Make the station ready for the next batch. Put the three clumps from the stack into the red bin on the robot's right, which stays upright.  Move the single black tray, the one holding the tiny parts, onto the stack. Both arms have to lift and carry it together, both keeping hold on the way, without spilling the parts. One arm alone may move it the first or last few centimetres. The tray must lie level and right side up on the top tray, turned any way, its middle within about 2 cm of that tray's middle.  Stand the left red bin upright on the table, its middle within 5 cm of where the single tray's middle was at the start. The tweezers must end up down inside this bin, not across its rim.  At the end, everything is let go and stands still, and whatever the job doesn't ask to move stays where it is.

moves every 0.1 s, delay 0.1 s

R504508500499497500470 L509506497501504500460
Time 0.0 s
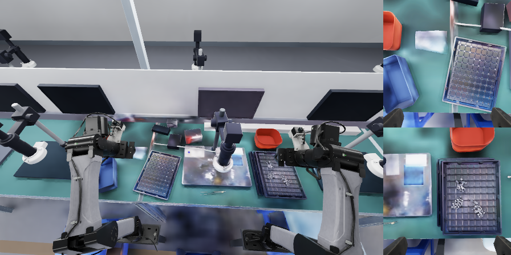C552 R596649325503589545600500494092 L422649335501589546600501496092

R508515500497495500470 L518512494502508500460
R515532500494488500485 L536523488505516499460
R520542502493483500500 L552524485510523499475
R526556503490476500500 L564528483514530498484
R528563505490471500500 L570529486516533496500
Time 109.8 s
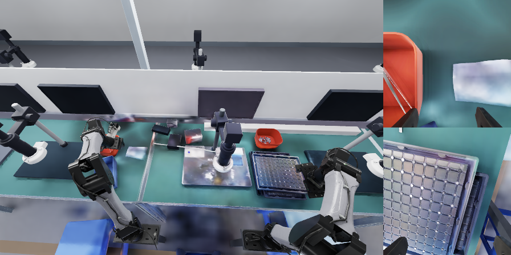C552 R626682311514597517510516402091 L383700374506592540599498490061

L476477502502501514500
L482476498501502512500
L483476498502502512500
L483476498502502512500
L484476498502502511500
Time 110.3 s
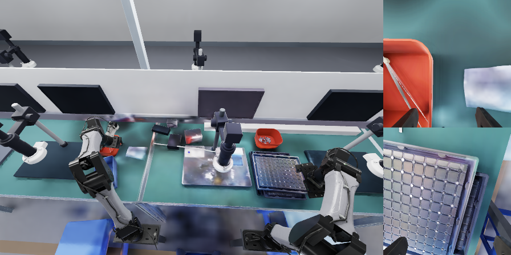C552 R626682311514597517510516402091 L380701376503592540599501490061

L485477499502501510500
L489479499502500508500
L495484497501500505500
L499487497
L501488498
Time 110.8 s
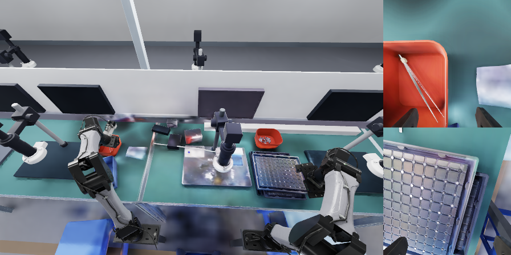C552 R626682311514597517510516402091 L376698376496592540599510489061

L501492500
L501497500
hold
L501502500
hold
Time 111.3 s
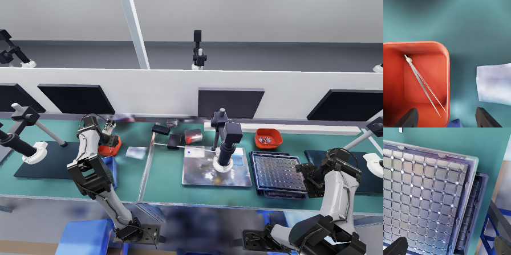C552 R626682311514597517510516402091 L376695376495591541599511489061

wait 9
L501510501
L502518502
L502530503
L501539506
L499540511
L497541514
L495541515
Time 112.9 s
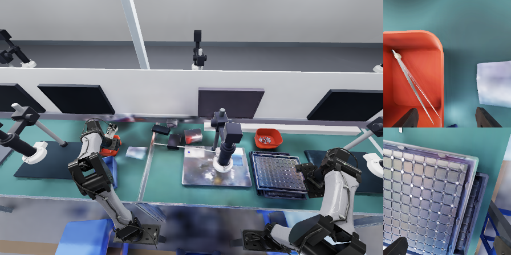C552 R626682311514597517510516402091 L377703375495591540599510489061

L496545513
L498538509
L500530507
L500522505500499499460
L501521504499499499460
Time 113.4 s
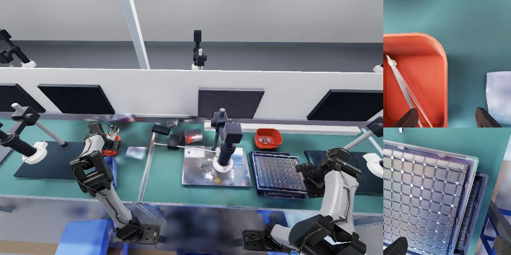C552 R626682311514597517510516402091 L375709377494591542599511489052

L502521503499499499460
L502522502498500499478
L502520502498500499490
L502518501
L502518501
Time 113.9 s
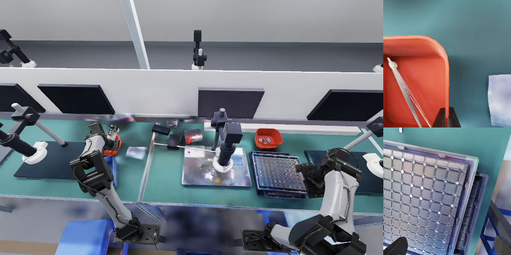C552 R626682311514597517510516402091 L375710378494590543599512490003

L502518501
L502518501
L502518501
L502518501
L502518501
L501510503
L500501504
L500492506
L499484507
L500486504
L501489502
L503496500
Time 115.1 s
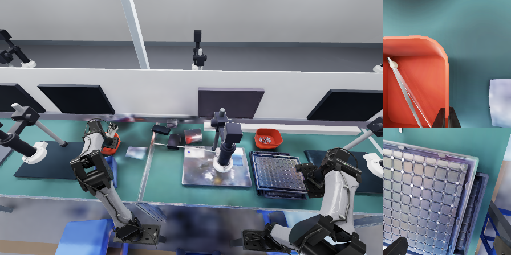C552 R626682311514597517510516402091 L374706380494590543599512490003

L503498499
L502497501
L502497502
L501497502
L502499502
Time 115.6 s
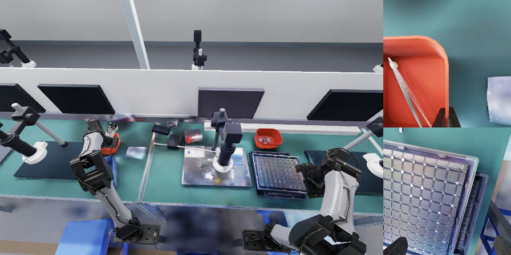C552 R626682311514597517510516402091 L374706379494591542599511490003

L502501501
hold
hold
hold
hold
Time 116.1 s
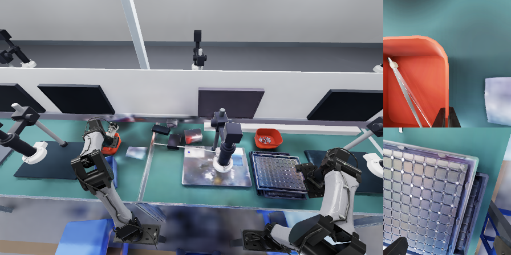C552 R626682311514597517510516402091 L375706380495591541599510489003

hold
L509498502
L519496504
L540492507
L557488509
L567483504
L571473502504498501497
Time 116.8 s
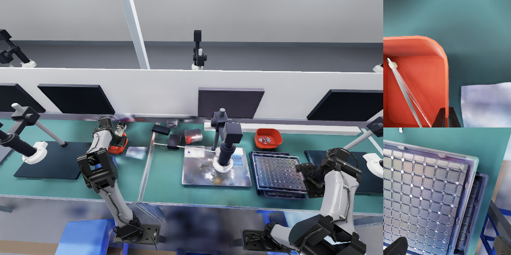C552 R626682311514597517510516402091 L385708382495592538599510488003

L571471494505497501497
L564471489505496502497
L557474480506495502497
L554477474506494502497
L551480465506494502497
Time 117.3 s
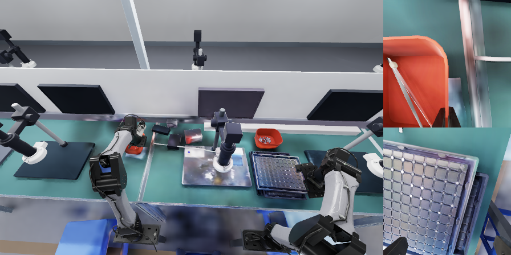C552 R626682311514597517510516402091 L420704377498593536598508484003

L549481462507494503497
L544484457508494502497
L540486455508494502497
L537488453508494502497
L537489453508494502497
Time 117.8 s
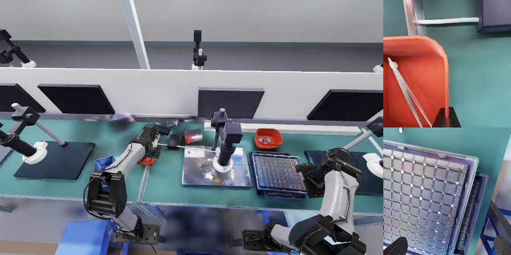C552 R626682311514597517510516402091 L442702357497594535598509484003

L537491452508494501497
L535493451507493501497
L524501459506492501497
L514509467504492502497
L499519480503492502497
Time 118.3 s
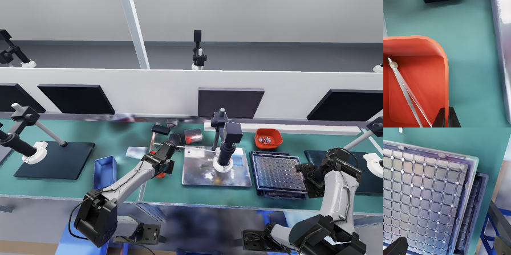C552 R626682311514597517510516402091 L461701338498592539598510482003

L492523491504493502497
L491519500505494501497
L494514506507496501497
L496509507506497500497
L495508505505498501497
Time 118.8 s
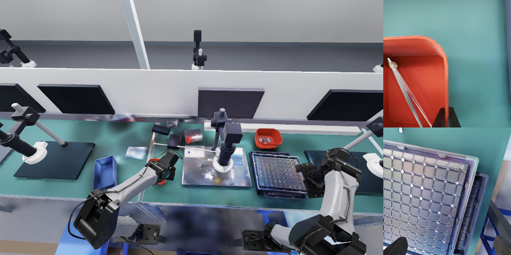C552 R626682311514597517510516402091 L461708333495593537599511487003

L495507504504499501527
L496507504504499501527
L495506503503499501520
L493505501
L493504500
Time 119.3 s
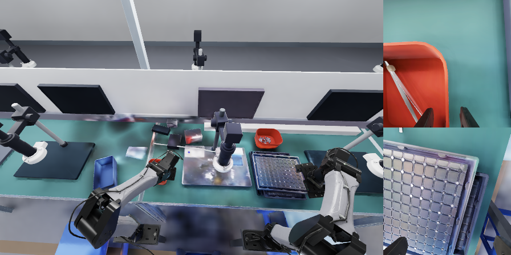C552 R626682311514597517510516402091 L462710334495591540599511488029

L495501501
L497499501
L498498501
L499489499
L499479498
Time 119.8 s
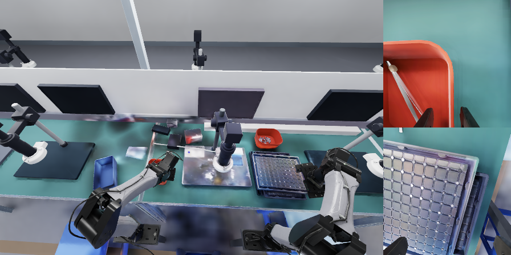C552 R626682311514597517510516402091 L461711334493591541599512490029

L499463496
L500447496
L497437487500503495540
L491438475498505492540
L488451466494506492540
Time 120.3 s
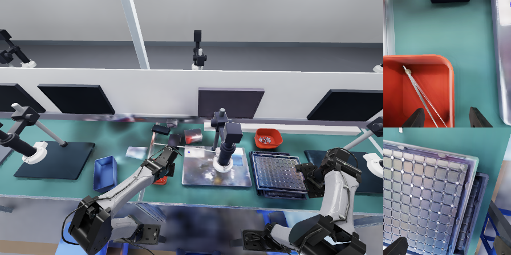C552 R626682311514597517510516402091 L461696336496589545599509490058

L491463465492507492523
L499480473492507494514
L502491479493506496500
L505494485494505497500
L505493489496504497500
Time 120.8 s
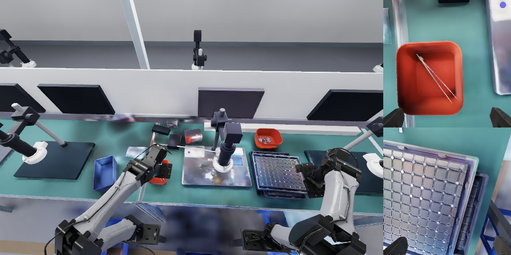C552 R626682311514597517510516402091 L456686329502590543599504487091

L505492491497504497500
L505491493498503497500
L505492495499503497500
L503494496500502498500
L502497497
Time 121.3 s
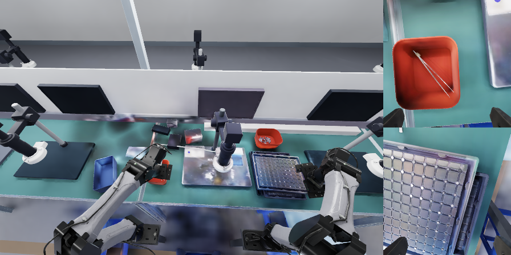C552 R626682311514597517510516402091 L457685327505591540599502485091

hold
hold
hold
hold
hold
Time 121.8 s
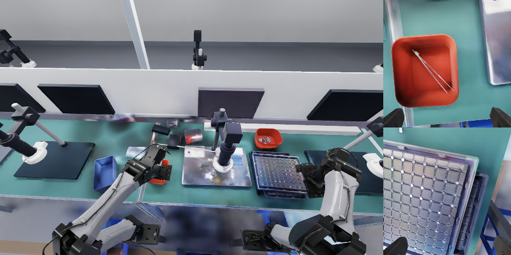C552 R626682311514597517510516402091 L457684326506592540599501484091

hold
hold
hold
hold
hold
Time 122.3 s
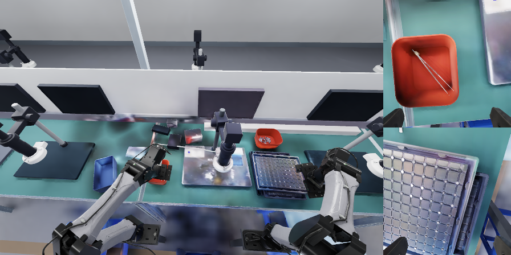C552 R626682311514597517510516402091 L457684326506592540599501484091

hold
hold
hold
hold
hold
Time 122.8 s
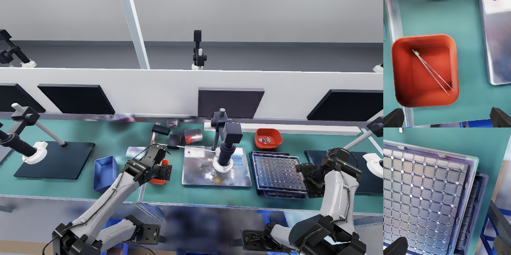C552 R626682311514597517510516402091 L457684326506592540599501484091

done
